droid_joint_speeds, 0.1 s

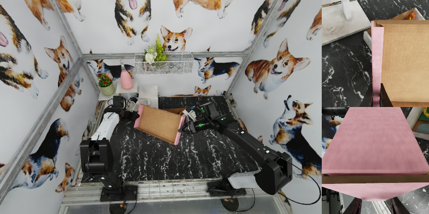R joints 24 78 68 -41 -48 16, 256 -53 246, 7 85 -53, 47 -50 -73, 41. L joints 0 96 78 -39 30 18, 415 212 182, 46 -51 -73, -53 -81 23, 9. Camera -121 78 895, 65 -3 -76, -4 -100 0

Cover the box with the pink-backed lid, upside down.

[0.00, 0.00, 0.00, 0.00, 0.00, 0.00, 0.64, 0.00, 0.00, 0.00, 0.00, 0.00, 0.00, 1.00]
